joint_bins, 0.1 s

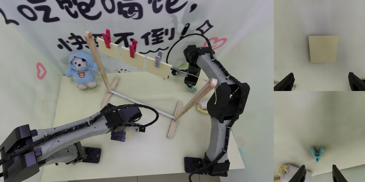R joints 11 137 121 -79 13 -59, 443 -262 60, -4 -24 -97, 95 -32 4, 47. L joints -55 85 53 -56 -1 39, 143 111 72, 4 -3 -100, -100 6 -4, 92. Camera 46 29 754, 41 4 -91, 9 -100 0

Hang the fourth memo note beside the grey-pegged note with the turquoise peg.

128 127 127 129 128 128 129 128 128 128 128 128 128 255
